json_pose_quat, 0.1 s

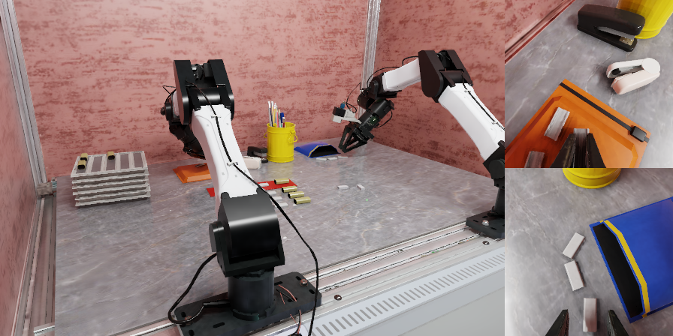R 533 -304 37, 25 59 -77, 92 -38 0, 36. L 596 125 43, 38 -66 -65, -87 -50 0, 13. Camera -370 485 360, 85 -42 -32, -44 -90 0
{"right": {"position": [0.533, -0.304, 0.037], "rotation": [0.187, -0.782, -0.522, -0.283], "gripper": 0.036}, "left": {"position": [0.596, 0.125, 0.043], "rotation": [0.210, 0.788, -0.453, 0.361], "gripper": 0.013}}

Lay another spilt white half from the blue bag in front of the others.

{"right": {"position": [0.534, -0.299, 0.024], "rotation": [0.187, -0.784, -0.522, -0.281]}, "left": {"position": [0.593, 0.125, 0.072], "rotation": [0.211, 0.787, -0.453, 0.363], "gripper": 0.007}}
